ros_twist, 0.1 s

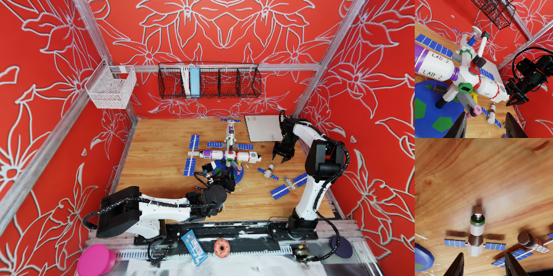R 338 -312 80, -16 11 -98, -49 -87 -2, 46. L 205 -4 214, 90 -42 -12, -24 -71 66, 44. Camera -148 96 863, 64 -2 -77, -3 -100 1

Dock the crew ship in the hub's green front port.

right_twist: {linear: {x: 0.008, y: 0.004, z: -0.006}, angular: {x: 0.00, y: 0.00, z: -0.07}}
right_gripper: {position: 0.047}
left_twist: {linear: {x: -0.010, y: -0.011, z: -0.006}, angular: {x: 0.02, y: -0.04, z: 0.04}}
left_gripper: {position: 0.044}
